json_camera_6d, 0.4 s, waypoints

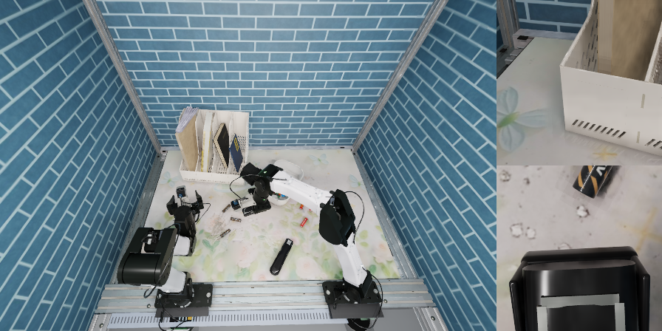R 30 184 878, -17 63 76, -32 -77 56, 33. L -273 130 885, -29 -62 73, 96 -20 21, 91. Camera 895, 1 -64 -77
{"right": {"position": [0.030, 0.184, 0.878], "rotation": [-0.932, 0.146, -0.332, -0.319, -0.765, 0.559], "gripper": 0.033}, "left": {"position": [-0.273, 0.130, 0.885], "rotation": [-0.014, -0.763, -0.646, 0.958, -0.196, 0.211], "gripper": 0.091}}

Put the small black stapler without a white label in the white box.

{"right": {"position": [0.125, 0.066, 0.940], "rotation": [-0.977, -0.051, -0.209, -0.050, -0.890, 0.454], "gripper": 0.016}, "left": {"position": [-0.273, 0.130, 0.885], "rotation": [-0.014, -0.763, -0.646, 0.957, -0.197, 0.211], "gripper": 0.091}}
